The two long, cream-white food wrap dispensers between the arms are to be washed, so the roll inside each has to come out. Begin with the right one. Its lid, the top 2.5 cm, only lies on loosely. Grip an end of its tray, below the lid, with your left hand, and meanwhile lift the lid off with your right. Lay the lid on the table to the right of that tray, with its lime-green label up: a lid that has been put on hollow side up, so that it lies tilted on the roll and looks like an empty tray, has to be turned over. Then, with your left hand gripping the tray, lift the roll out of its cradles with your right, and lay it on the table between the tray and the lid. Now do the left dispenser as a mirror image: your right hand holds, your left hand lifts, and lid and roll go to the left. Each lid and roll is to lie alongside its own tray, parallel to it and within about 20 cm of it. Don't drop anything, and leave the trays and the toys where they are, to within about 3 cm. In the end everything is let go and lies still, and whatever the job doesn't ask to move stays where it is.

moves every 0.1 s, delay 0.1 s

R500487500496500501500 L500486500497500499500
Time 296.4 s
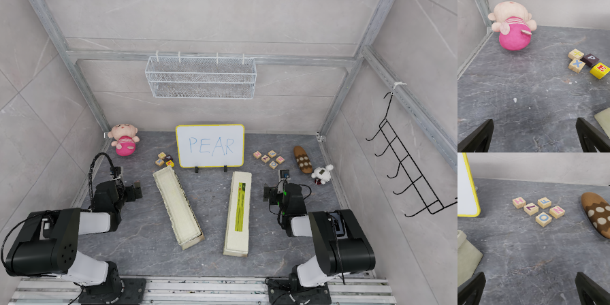C550 R555699374494543590600499507094 L400700374489548587599500513094

R500474500492501501500 L500472500494500499500
R497456499485502502500 L509452499490500498500
R494448496480503503500 L518440496487500497500
R490474484473503503500 L531465487483500496500
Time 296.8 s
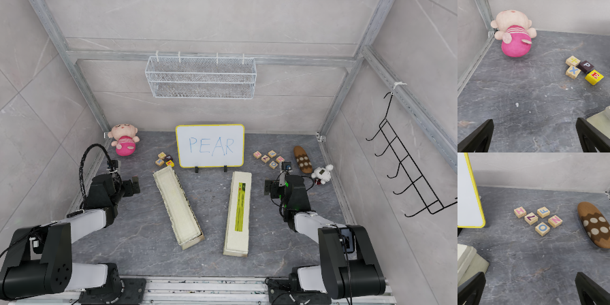C550 R555686376494545589600501507094 L401689376489550586599500512094

R485504471469503502500 L539497476480499496500
R482526464467503501500 L540522470478498497500
R489525469474503500500 L525522475483496498500
R489514475479504500500 L522506482490495499500
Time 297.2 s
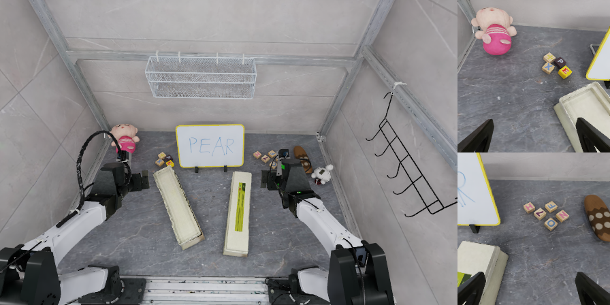C550 R548681371492565576600506506094 L417685370495565576600499507094

R486510478482505501500 L525495488494495499500
R480508477481504501500 L535491488495496498500
R485506482485504501500 L525490492497496498500
R487506481485505500500 L522495490496495499500
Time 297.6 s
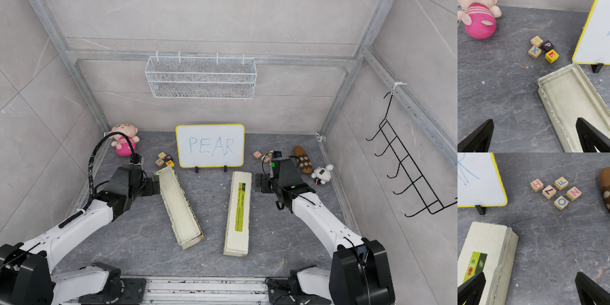C550 R543682367491574566600508504094 L426685366497569572600498507094

R486507479484505500500 L524498487496495500500
R480506477482505500500 L534498484495496500500
R486504482486505500500 L524496489497496500500
R488505481485505500500 L521496488498495501500
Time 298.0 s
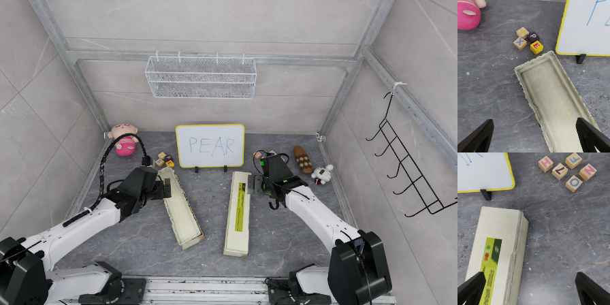C550 R536684362491583556599510502094 L437685362498572569600497506094

R487505479484505500500 L522496485499495502500
R481505477482504500500 L531496482499497502500
R485503480486504500500 L523495487500497501500
R485504478485504500500 L519495487501495502500
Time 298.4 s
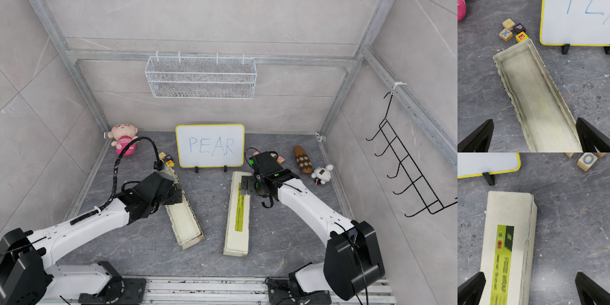C550 R529685358491590543599511497094 L449685356499574567600498504094

R484505476484504500500 L521495484502495503500
R478504475482503501500 L530495480502497504500
R483504478485503501500 L520495485502497503500
R484504476484503501500 L517495486503496503500
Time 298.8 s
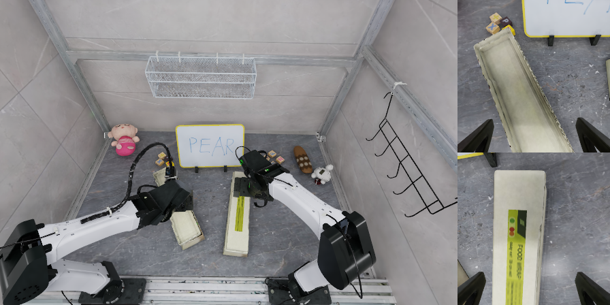C550 R524686354491594534599512494094 L458685350499574567600499502094

R483504475483503501500 L519494483504496504500
R478503473481503501500 L528494479505498504500
R483503477484502500500 L520494484504497504500
R492502481488502500500 L515494485505496503500
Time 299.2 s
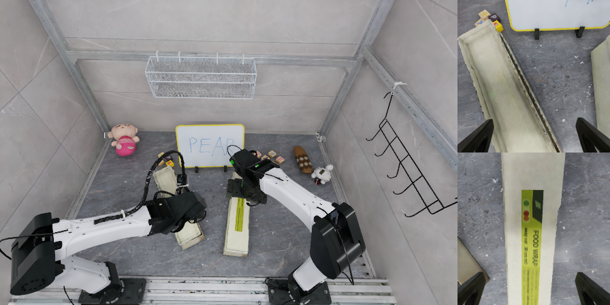C550 R517687350489597522599513491094 L468685344499573568600501500094

R500501486492502499500 L517494482506497503500
R502499489494501499500 L524494477507499504500
R501499491495501499500 L518495483506499504500
R501499492496500499500 L515495483507499503500
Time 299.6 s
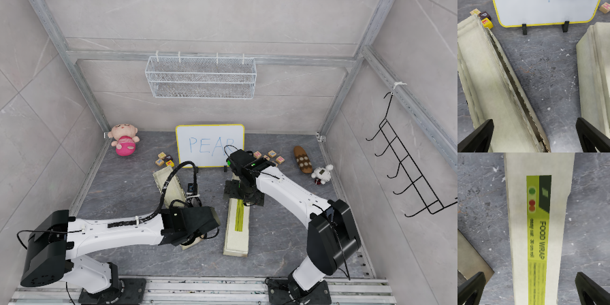C550 R516687348489598517598513488094 L478685335501571571600502497094

R501499494497500499500 L515494481508499502500
R501500496 L523494475510501502500
R500500498 L518494481508501502500
L515494482509501502500
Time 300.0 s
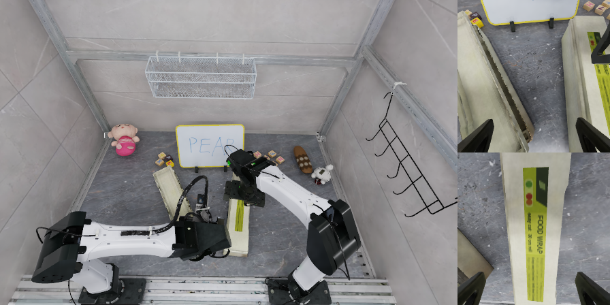C550 R516687346490598514598512488094 L486686327504567574600501493094

L515493480510501501500
L521493474512503501500
L516494479510502501500
L514494481511502500500
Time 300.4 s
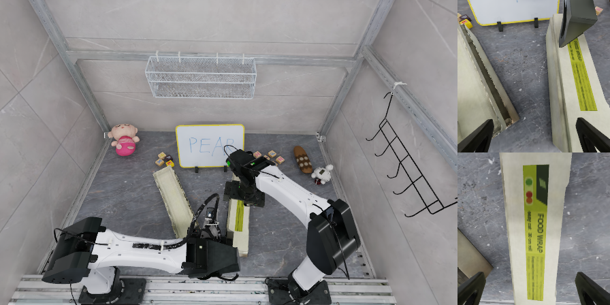C550 R516687346490599514599512488094 L492686319508563577599500489094

L515493480512502500500
L521493474514504500500
L516494478512504501500
L514495480512504500500
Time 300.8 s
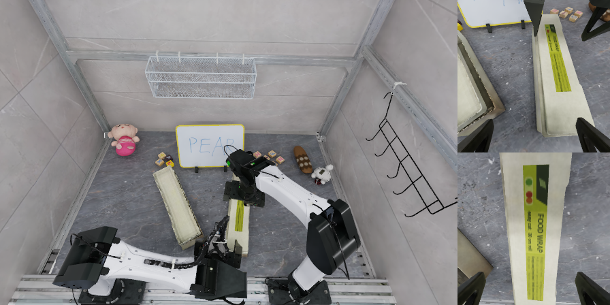C550 R516687346490599514599512488094 L501687309515557581598499483094

L515495480513504500500
L522497474514505499500
L517497479512504500500
L510508486511503501500
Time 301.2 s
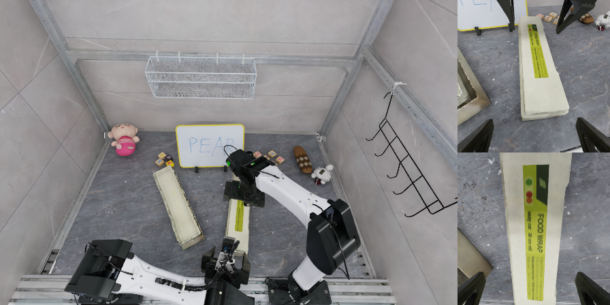C550 R516687346490599514599512488094 L508688300522550584597497476094

L506518492510501501500
L508526491510502501500
L506522491508502501500
L503519495507501500500
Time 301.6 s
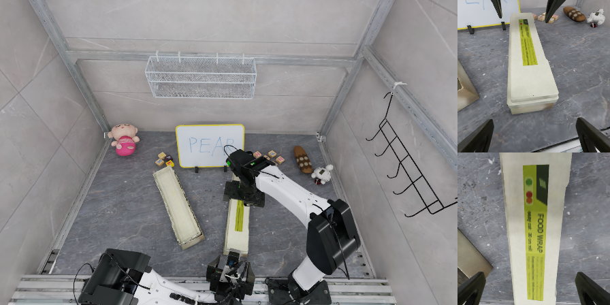C550 R516687346490599514599512488094 L510695297523547585597498475094

L499515500506500500500
L497517503506500501500
L496518503506500502500
L496515503506501502500
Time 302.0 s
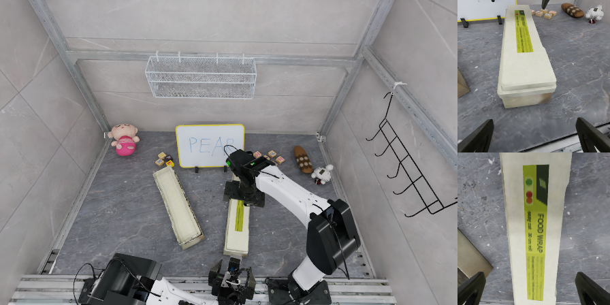C550 R516687346490599514599512488094 L511701296524546586597497475094

L497511502505501502500
L496509503505501503500
L497508502506500504500
L496510503506500505500
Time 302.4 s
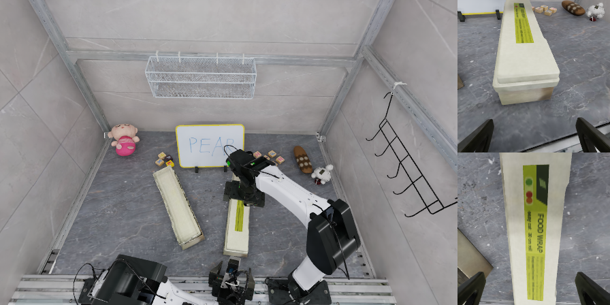C550 R516687346490599514599512488094 L511705296525545586597494475094

L495510503506500505500
L496505503505501503500
L496501503505501503500
L495500503505501503500
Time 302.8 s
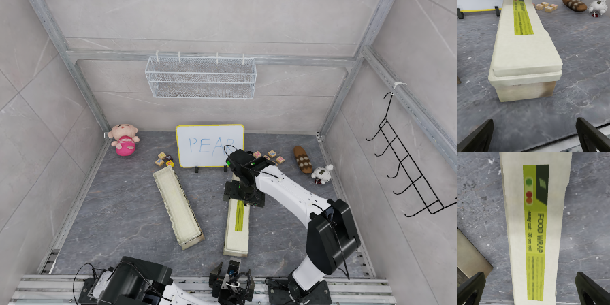C550 R516687346490599514599512488094 L511708296525545586597495475094

L495498503506500504500
L495498503506500505500
L494498503506501505500
L495498502505501504500
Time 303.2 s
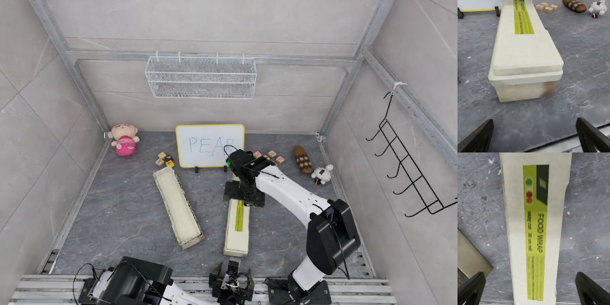C550 R516687346490599514599512488094 L511708296524544587597496475094

L497498501504500503500
L497500501502500503500
L498501500
hold
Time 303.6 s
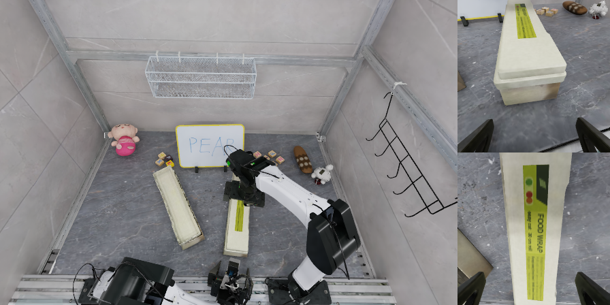C550 R516687346490599514599512488094 L510708297523542588597500475094

L502499499
L502499499
L502499499
L502499499
hold
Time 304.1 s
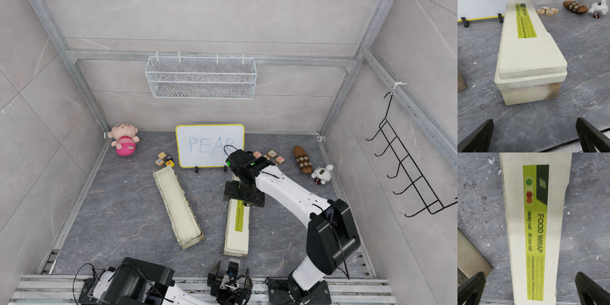C550 R516687346490599514599512488094 L510708297523542588597500474094

hold
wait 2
R498513502497499497500 L503503512500496500500
R496525504494498495500 L506506525500492500500
R497524503494498495500 L504507523500492501500
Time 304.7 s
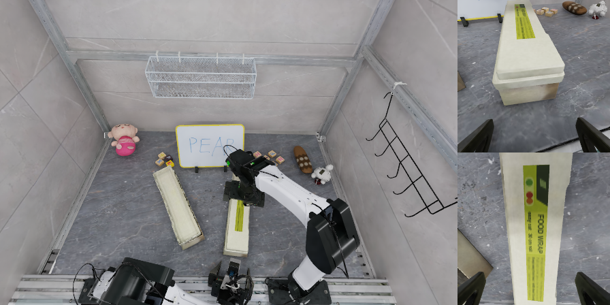C550 R516689346491599513599511488094 L511708297523542588597499475094

R498515500496498497500 L499506519500494502500
R500502499 L496504509500497502500
R499498499 L497502503
R500498499 L498502502
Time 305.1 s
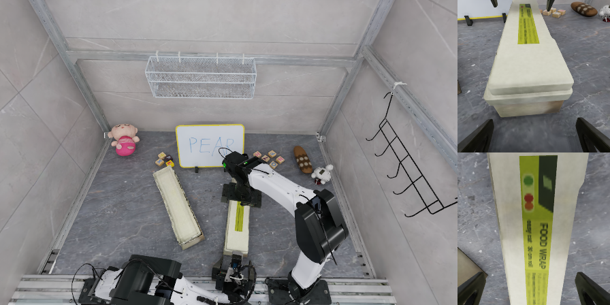C550 R515694347494599508599507487094 L512709302517542589598499481094

R500498499 L498502502
R500507499498498498500 L499505510500497501500
R500516499495499496500 L500507518500495501500
R501525499493499495500 L500509523500494501500
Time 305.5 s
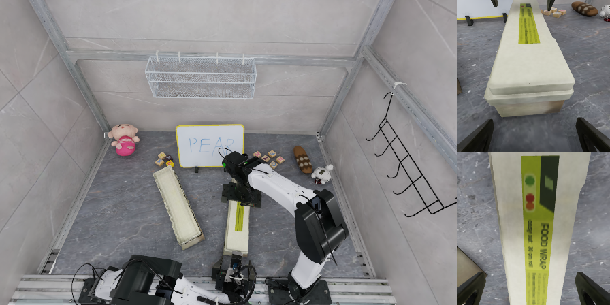C550 R515695347494600507599507489094 L512710303516542589598500482094

R502532498491500493500 L500509527500492501500
R502523497493500495500 L501506518500495500500
R502513498496500497500 L502503509
R501504499 L500501503
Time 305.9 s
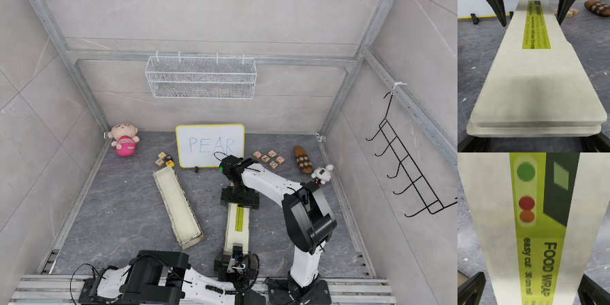C550 R515702347499600500599501489094 L512712310509542590599501489094

hold
R501502499
R501502499
R501502499499500499461 L500500501500500500478
R501502499499500499461 L500500500500500500478
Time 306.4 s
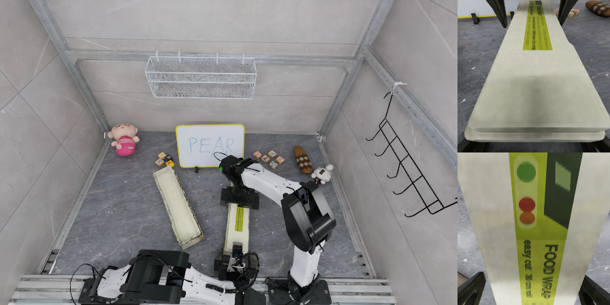C550 R515702347499600500599501489086 L512712310509542590599500490089

R501502499499500499477 L500501500500500501487
R501502499499500499476 L500501500500500501493
R501502498499500499476 L499501500500500501493
R501502498 L500500500500500501493
R504489494497499498490 L500501500
R507477491496497497490 L500502500
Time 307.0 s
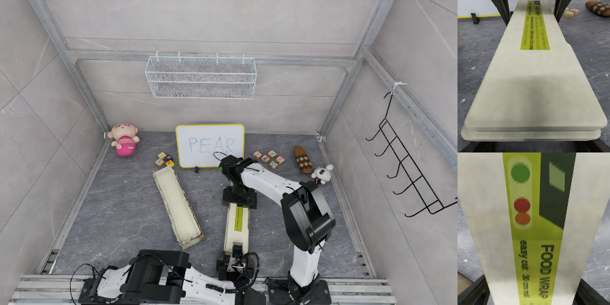C550 R515702347500600500599500489079 L512712310509542590599500490080

R519471494498499499490 L500502500
R531470499501500501490 L500502500
R529476499 L500502500
R537482499 L500502500
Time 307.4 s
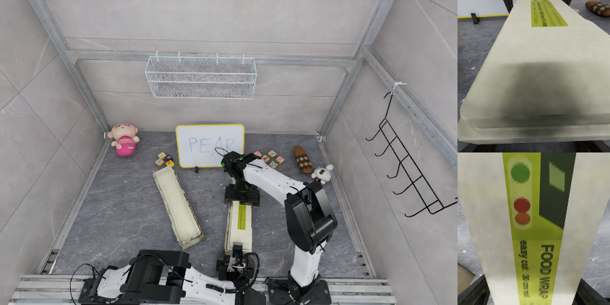C550 R520695348500600498599500489079 L512712310509542590599500490080

R540491495 L500502500
R545497492 L499502500
R548497495 L499502500
R547496497 L499502500
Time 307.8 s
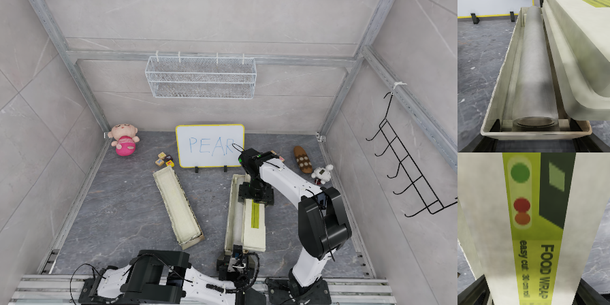C550 R533695346501600497599499488079 L512712310509542590599500490080

R545496498503497501490 L499502500
R544498499503497501490 L499502500
R544501499503496501490 L499502500
R543502499503496501490 L499502500
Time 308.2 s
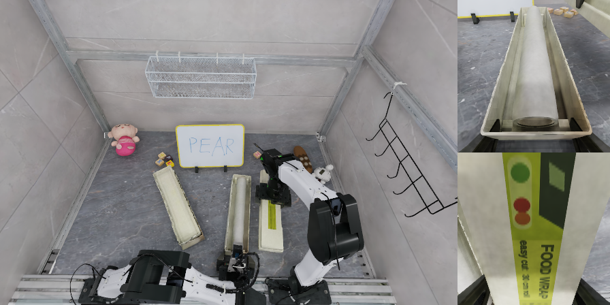C550 R548696346500600496599499487079 L512712310509542590599500490080

R534514499504496501490 L499502500
R526524500504496501490 L499502500
R519529500504496501490 L499502500
R512519504505497500490 L499502500
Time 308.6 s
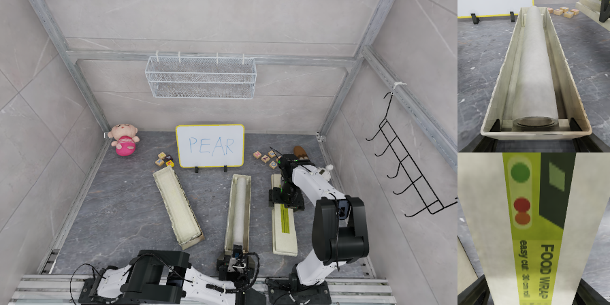C550 R558703344500600494599499489079 L512712310509542590599500490080

R507518507505498500490 L499502500
R504519506505499500490 L499502500
R503522503503500500490 L499502500
R503520501 L499502500
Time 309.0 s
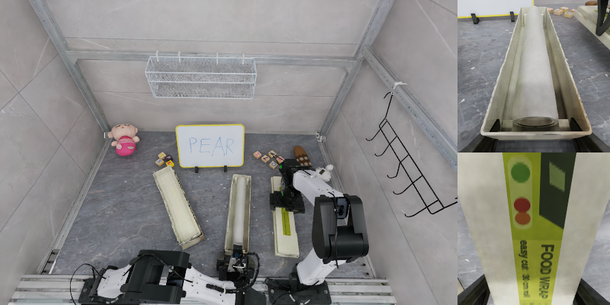C550 R559708345500600497600500491079 L512712310509542590599500490080

R503515503 L499502500
R503512503
R503511502 L499502499
R503511501 L499502499
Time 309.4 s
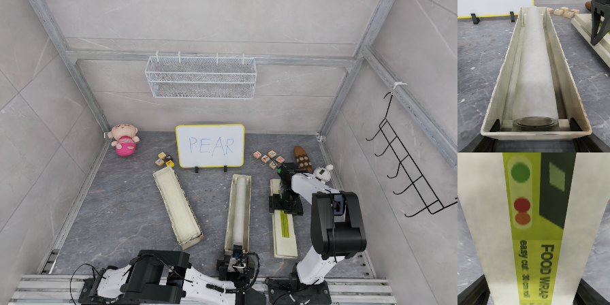C550 R559713345500600498600500491079 L512712310509542590599500490080

R503511499
R503510499 L499502500
R503507499 L499502500
R503504499 L499502500
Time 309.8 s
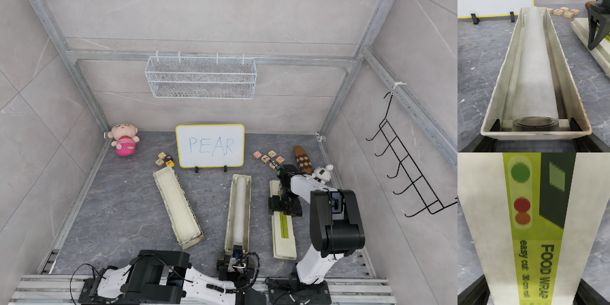C550 R559716345500600498600500491079 L512712310509542591599500490080

R503502499 L499502500
R503502498 L499502500
R503502497 L499502500
R503502497 L499502500
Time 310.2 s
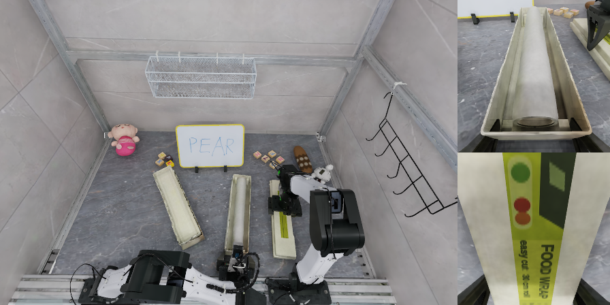C550 R559716346500600499600500491079 L512712310509541591599500490080

R503501498 L499502500
R502500497 L499502500
R502499497 L499502500
R501499497 L499502499
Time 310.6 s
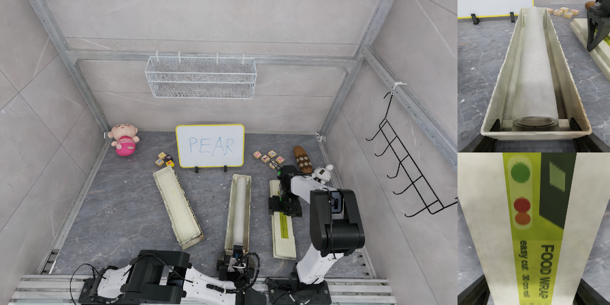C550 R559717346499600500600501491079 L512712310509541591599500490080

R501499497 L499502499
R501499497 L499502500
R500499498499500500515 L499502500
R500499498499500500515 L499502500
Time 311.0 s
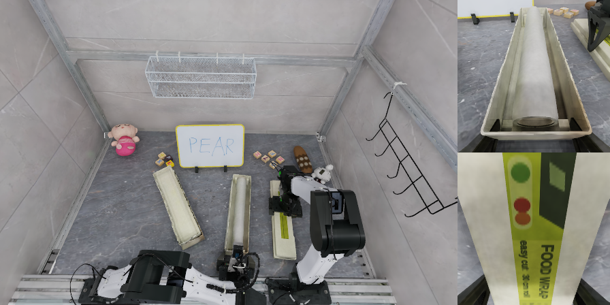C550 R560717346499600500600501491080 L512712310509541591599500490080

R500499499500500500513 L499502500
L499502500
R499499503 L499502500
R499498504 L499502499
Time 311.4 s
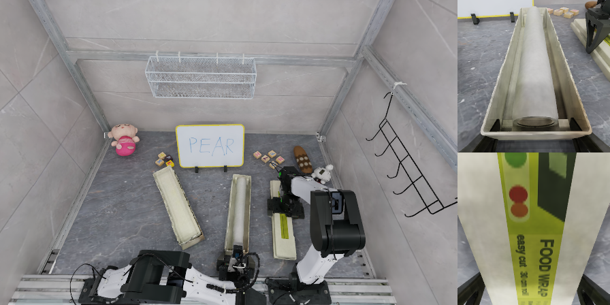C550 R560717344499600498600500491092 L512712310509541591599500490080

R500485495498500500500 L499502500
R500471487494501500500 L499502500
R497451490495503500500 L499502500
R493437498498504501500 L499502500
R480447504502502502500 L499502500
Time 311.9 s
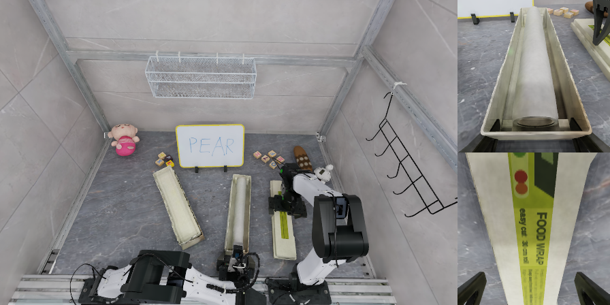C550 R560708343499600496599500489092 L512712310509541591599500490080

R469463504503500502500 L499502500
R461478503504497502500 L499502499
R457488504504499503500 L499502499
R455491507505501504500 L499502500
